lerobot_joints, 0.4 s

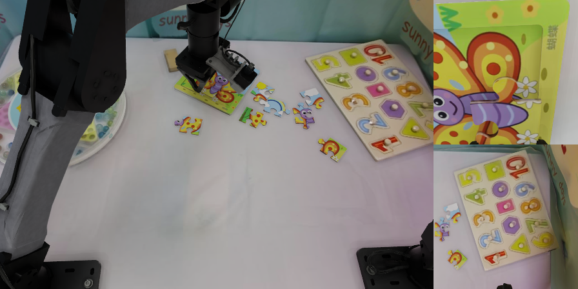R joints -14 76 99 -85 -5 -11, 272 -359 311, 48 -2 -88, -3 -100 0, 0. L joints -35 141 125 -73 0 89, 395 38 28, 1 1 -100, -82 57 -1, 39. Camera -61 44 533, 50 -5 -86, -5 -100 3
{"right_j1.pos": -14.0, "right_j2.pos": 75.9, "right_j3.pos": 99.5, "right_j4.pos": -84.6, "right_j5.pos": -5.2, "right_j6.pos": -11.1, "right_grip.pos": 0, "left_j1.pos": -34.9, "left_j2.pos": 141.0, "left_j3.pos": 125.4, "left_j4.pos": -73.5, "left_j5.pos": -0.3, "left_j6.pos": 89.5, "left_grip.pos": 43}

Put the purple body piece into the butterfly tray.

{"right_j1.pos": -14.0, "right_j2.pos": 75.9, "right_j3.pos": 99.5, "right_j4.pos": -84.6, "right_j5.pos": -5.2, "right_j6.pos": -11.1, "right_grip.pos": 0, "left_j1.pos": -34.7, "left_j2.pos": 141.5, "left_j3.pos": 124.8, "left_j4.pos": -72.5, "left_j5.pos": -0.3, "left_j6.pos": 89.8, "left_grip.pos": 39}
